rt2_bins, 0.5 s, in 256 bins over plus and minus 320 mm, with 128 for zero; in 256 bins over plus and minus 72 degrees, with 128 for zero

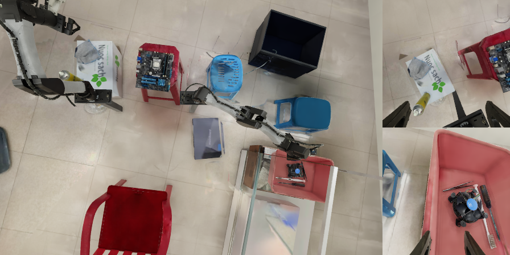R -358 -925 44, -35 -72 -60, -94 22 28, 42. L 259 291 306, 42 -20 -89, -42 -91 1, 92. Camera -250 -202 1093, 6 -7 -100, 0 -100 7

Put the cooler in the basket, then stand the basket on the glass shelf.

0 129 129 127 129 127 128 140 128 128 128 128 128 128 0
